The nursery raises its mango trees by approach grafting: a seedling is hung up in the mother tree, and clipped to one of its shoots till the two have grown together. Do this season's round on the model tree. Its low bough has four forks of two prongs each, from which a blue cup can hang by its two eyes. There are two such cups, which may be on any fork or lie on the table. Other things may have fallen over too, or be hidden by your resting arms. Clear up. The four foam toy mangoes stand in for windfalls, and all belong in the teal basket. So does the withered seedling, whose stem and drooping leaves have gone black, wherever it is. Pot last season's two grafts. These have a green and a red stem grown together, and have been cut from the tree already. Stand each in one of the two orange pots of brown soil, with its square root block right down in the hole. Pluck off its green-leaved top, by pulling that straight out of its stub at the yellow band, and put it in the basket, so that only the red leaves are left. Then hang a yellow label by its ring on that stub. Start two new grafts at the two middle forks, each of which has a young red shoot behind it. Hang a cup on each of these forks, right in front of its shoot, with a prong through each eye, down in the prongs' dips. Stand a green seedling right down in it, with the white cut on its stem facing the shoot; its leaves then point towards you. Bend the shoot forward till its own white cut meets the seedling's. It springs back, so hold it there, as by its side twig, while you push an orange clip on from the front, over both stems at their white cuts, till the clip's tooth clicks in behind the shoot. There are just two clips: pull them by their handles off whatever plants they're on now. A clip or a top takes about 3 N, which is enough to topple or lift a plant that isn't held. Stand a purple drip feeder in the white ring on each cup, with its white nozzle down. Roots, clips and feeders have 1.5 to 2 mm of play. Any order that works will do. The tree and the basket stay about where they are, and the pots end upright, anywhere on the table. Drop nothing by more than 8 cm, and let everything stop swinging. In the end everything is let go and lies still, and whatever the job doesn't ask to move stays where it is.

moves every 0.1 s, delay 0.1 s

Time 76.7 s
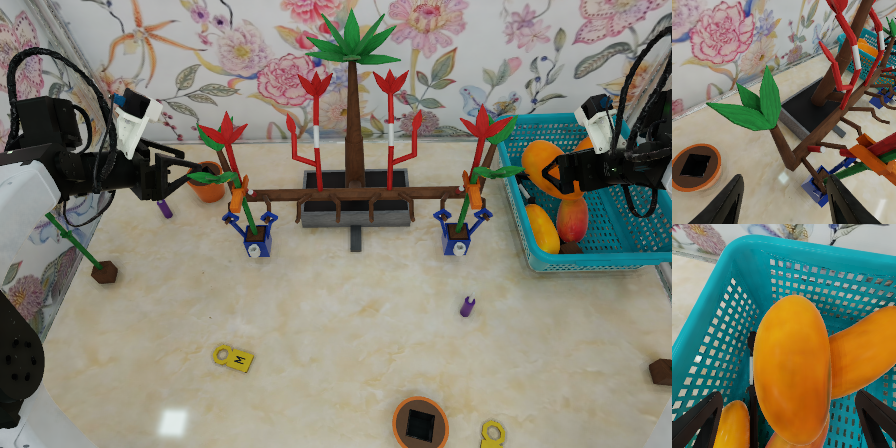C553 R601647388482572566597501525093 L437617371577543548559480422058

L536443461517525484492
L532450465514522485492
L527464471510517488492
L522475476507513491492
L515481480505509493492
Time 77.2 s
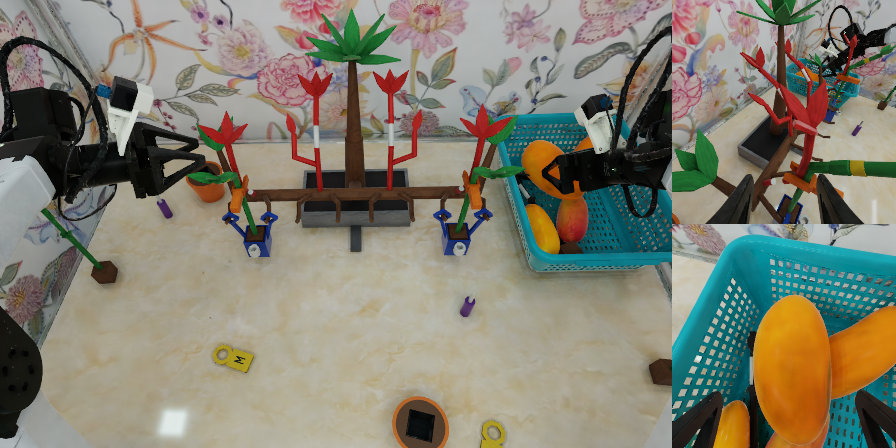C553 R601647388482572566597501525093 L445606363591525534538486409044

L509484483503506495492
L506486484502504495492
L505487485501504496492
L503491487498502496492
L501495490496501497494
